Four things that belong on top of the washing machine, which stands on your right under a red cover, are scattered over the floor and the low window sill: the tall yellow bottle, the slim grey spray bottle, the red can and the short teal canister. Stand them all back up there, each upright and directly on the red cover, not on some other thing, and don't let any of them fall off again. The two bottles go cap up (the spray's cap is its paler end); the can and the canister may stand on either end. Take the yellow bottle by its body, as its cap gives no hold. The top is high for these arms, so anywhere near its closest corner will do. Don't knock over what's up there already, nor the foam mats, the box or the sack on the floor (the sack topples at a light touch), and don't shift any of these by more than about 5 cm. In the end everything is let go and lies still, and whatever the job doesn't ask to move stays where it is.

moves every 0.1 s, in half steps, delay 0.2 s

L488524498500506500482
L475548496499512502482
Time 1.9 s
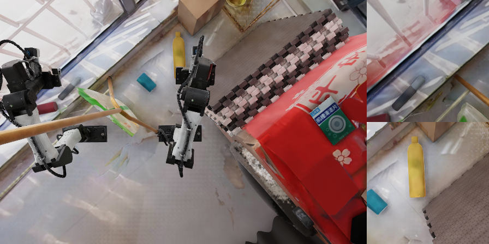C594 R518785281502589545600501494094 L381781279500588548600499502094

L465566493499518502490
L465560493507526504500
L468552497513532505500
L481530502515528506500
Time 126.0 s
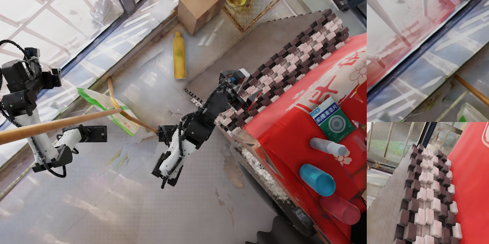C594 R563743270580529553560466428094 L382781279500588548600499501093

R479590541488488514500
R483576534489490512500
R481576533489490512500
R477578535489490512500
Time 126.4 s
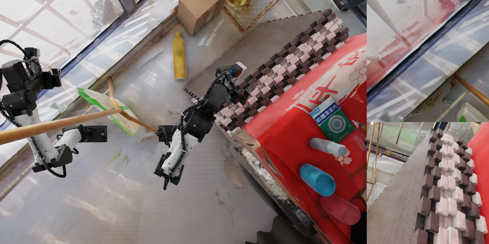C594 R561754275576536554565466432094 L382781279500588548600499501093

R473596543485486515500
R477584535488488514500
R477584535489490512500
R475588539488488514500
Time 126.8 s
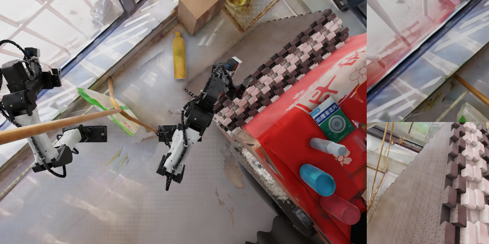C594 R559764279571542556570466437094 L382781279500588548600499501093

R472604546485486515500
R477588535486490513500
R475592539485490515500
R473596540484488514500
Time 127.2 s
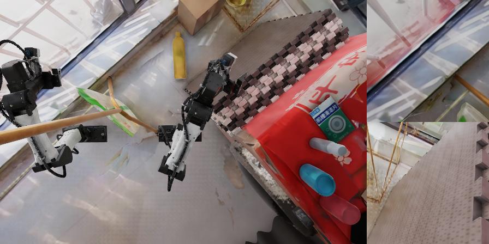C594 R556773284566548558575467442094 L382781279500588548600499501093

R469610543483488516500
R474598534484490514500
R472598533484490514500
R470596532484488514500
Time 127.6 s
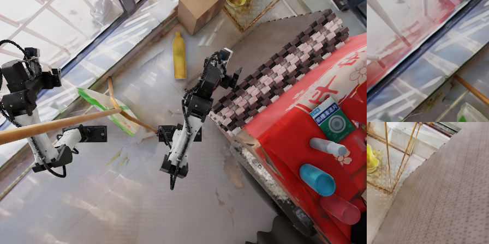C594 R553784289561554558579468447094 L382781279500588548600499501093

R464610535483486516500
R468598526484490514500
R467600525484490514500
R464600526484490514500
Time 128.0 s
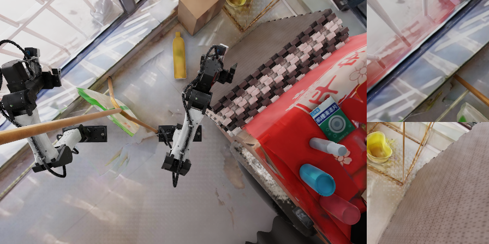C594 R549794293555560558583470453094 L382781279500588548600499501093

R460612529481488515500
R465600520482490513500
R464600517482490513500
R461600518484490514500
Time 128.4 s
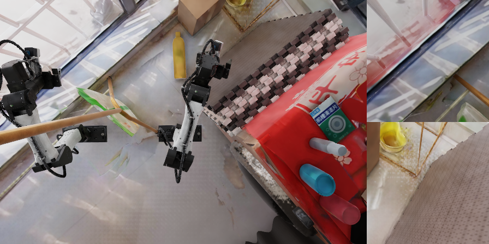C594 R545805297549566558586472458094 L382781279500588548600499501093

R455614522481488515500
R462602512482490513500
R461600509482490513500
R459600510484488514500
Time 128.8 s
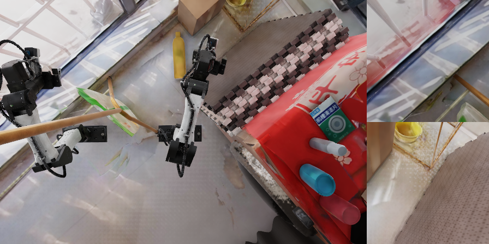C594 R542814301544570557589474463094 L382781279500588548600499501093

R451614513481486515500
R457604505482488513500
R456602502482490513500
R456600502482490513500
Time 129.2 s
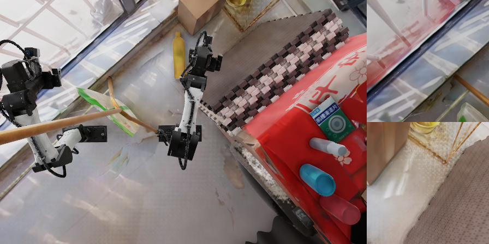C594 R537826305537575555592478469094 L382781279500588548600499501093

R448614505481488515500
R455602495480490512500
R455602490480490512500
R454600494482490513500
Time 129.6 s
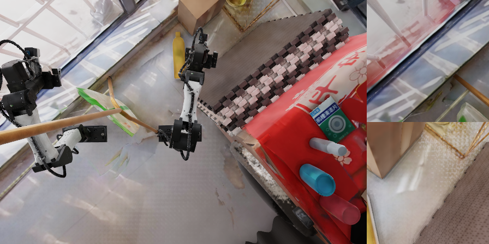C594 R532837308530579553595481474094 L382781279500588548600499501093

R446616495479488514500
R452604484479490514500
R451604481479488514500
R452602484482488513500
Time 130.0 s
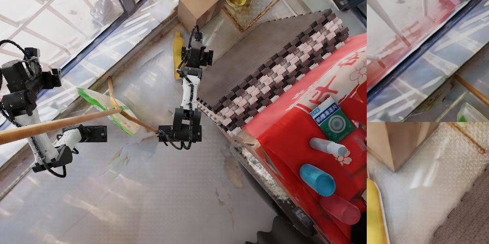C594 R528846311525582552596484479094 L382781279500588548600499501093

R445616485479488514500
R451602477478490511500
R450600474478490511500
R451600477480490512500
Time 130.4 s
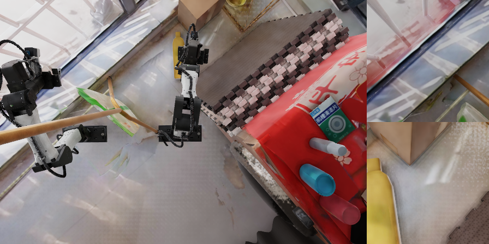C594 R523859313518585549598489485094 L382781279500588548600499501093

R445614476479488514500
R453596473480488512500
R453588478483488511500
R456578481486490511500
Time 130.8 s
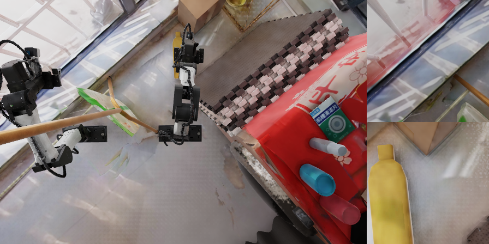C594 R517871313511589545599493489094 L382781279500588548600499501093

R454582481483490511500
R456576480484490510500
R464560483486492509500
R468552483487494507500
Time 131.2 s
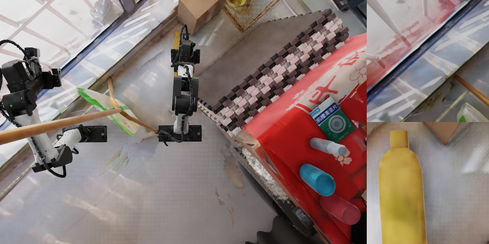C594 R513880312506591542600496494094 L382781279500588548600499501093

R472548481487494507500
R472548476486494506500
R474548471486494506500
R473548470486494506500
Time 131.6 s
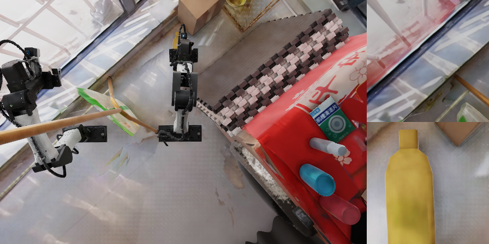C594 R511884314503591542600498496094 L382781279500588548600499501093

R473548470484494505500
R473548470484494505500
R477542470485496503500
R481536468485496503500
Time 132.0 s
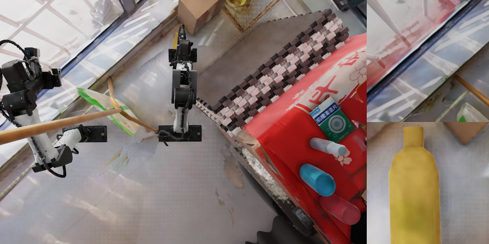C594 R509887314501591542600500497094 L382781279500588548600499501093

R483534467485496503500
R483532467485496503500
R483532467485496503500
R483534467485498503500
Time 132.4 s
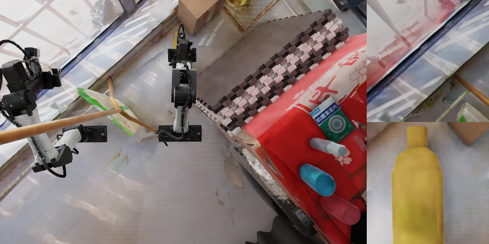C594 R508888315501591542600501498094 L382781279500588548600499501093

R483534467485498503500
R484534465486498502500
R484534465486496502500
R484534465486496502500
R485534463483496502500
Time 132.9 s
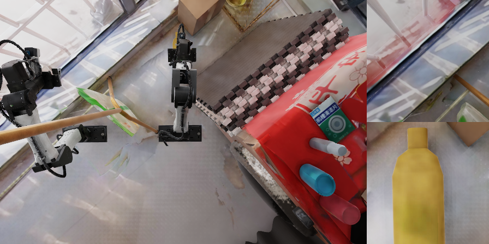C594 R508888315500591542600501497094 L382781279500588548600499501093

R484536460483496502500
R484536460483496502500
R486536461483496502500
R484536460483496502500
R486536461483496502500
R486536461483496502500
R484536460483496502500
R486536461483496502500
R486536461483496502500
R486536461483496502500
R486536461484496501500
R486536461484496501500
R487532464484498501500
